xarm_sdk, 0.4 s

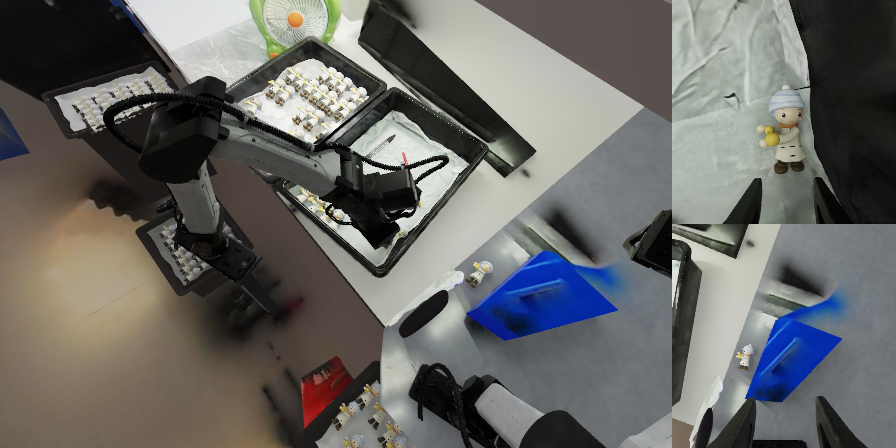R 272 -352 314, 46 1 -89, 0 -100 -1, 43. L 217 -13 56, 20 -31 -93, -43 -88 20, 37. Camera -84 -76 715, 37 23 -90, 53 -85 0
right.set_servo_cartesian([271.8, -352.3, 314.3, -179.1, -27.7, -0.2])
right.set_gripper_position(385)
left.set_servo_cartesian([217.0, -12.8, 55.8, 167.9, -18.2, -22.4])
left.set_gripper_position(336)

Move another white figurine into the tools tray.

right.set_servo_cartesian([271.9, -352.2, 314.4, -179.1, -27.8, -0.2])
right.set_gripper_position(381)
left.set_servo_cartesian([218.0, -14.5, 56.6, 167.9, -18.5, -22.1])
left.set_gripper_position(343)
